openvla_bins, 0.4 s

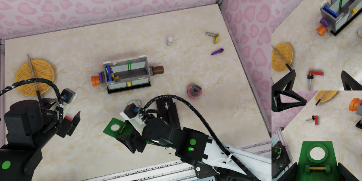R -42 135 597, -83 -1 56, 44 -62 65, 69. L -228 57 578, 14 -39 91, 84 53 10, 79. Camera 767, 0 -28 -96

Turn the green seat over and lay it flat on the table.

124 125 139 182 124 112 157 128 128 128 128 128 128 213
